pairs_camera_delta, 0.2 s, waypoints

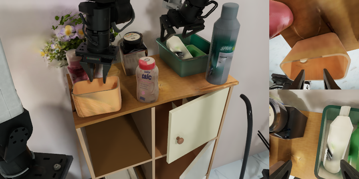R 129 -173 704, -28 49 82, 87 -24 44, 86. L -101 -32 601, -9 83 55, 99 12 -3, 33. Camera 428, -6 -80 -60

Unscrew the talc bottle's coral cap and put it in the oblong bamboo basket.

R: position x=-24 y=+1 z=-25 rotation rx=+4.5 ry=-9.1 rz=+1.8 grip=+1 | L: position x=+8 y=-26 z=-26 rotation rx=-0.7 ry=+1.0 rz=+0.4 grip=-1
